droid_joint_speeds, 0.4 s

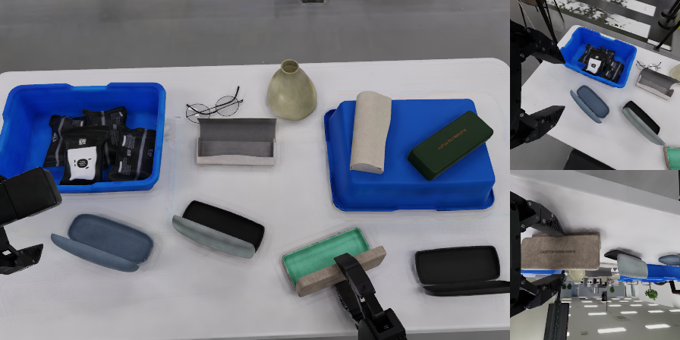R joints 1 -55 68 -117 47 45 -21, 349 -147 56, 89 32 -31, 30 10 95, 76. L joints -5 72 -14 -149 -14 79 -60, 386 333 225, 42 0 -91, -84 -39 -39, 83. Camera 136 7 852, 46 -1 -89, -3 -100 0

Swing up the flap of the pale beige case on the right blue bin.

[0.22, -0.26, 0.02, -0.34, 0.05, 0.17, -0.11, 0.26, 0.00, 0.00, 0.00, 0.00, 0.00, 0.00, 0.00, 0.20]
